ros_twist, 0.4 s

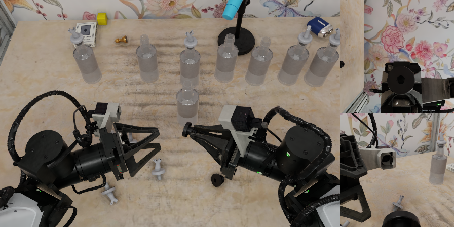R 267 -21 186, 40 91 -2, 91 -40 -1, 12. L 252 61 183, 37 -93 -2, 2 -1 100, 56. Camera -8 0 705, 52 5 -85, 3 -100 -4

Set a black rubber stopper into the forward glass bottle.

right_twist: {linear: {x: 0.000, y: 0.000, z: 0.000}, angular: {x: 0.00, y: 0.00, z: 0.00}}
right_gripper: {position: 0.000}
left_twist: {linear: {x: 0.000, y: 0.001, z: 0.000}, angular: {x: 0.00, y: -0.01, z: 0.02}}
left_gripper: {position: 0.056}
